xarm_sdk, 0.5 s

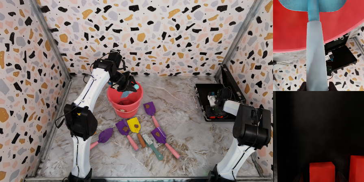R 414 -424 22, 40 -10 -91, 0 -99 11, 43. L 420 64 256, 11 -68 -72, 93 -18 32, 23. Camera -132 58 876, 65 0 -76, 0 -100 0
right.set_servo_cartesian([413.7, -423.9, 22.1, 173.1, -23.6, 2.9])
right.set_gripper_position(397)
left.set_servo_cartesian([419.7, 64.4, 256.1, 156.2, 38.1, 63.8])
left.set_gripper_position(215)

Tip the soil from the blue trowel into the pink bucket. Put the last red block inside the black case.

right.set_servo_cartesian([412.0, -423.7, 19.2, 173.3, -23.0, 3.0])
right.set_gripper_position(405)
left.set_servo_cartesian([400.2, 125.3, 308.4, 147.2, 11.0, 54.3])
left.set_gripper_position(120)
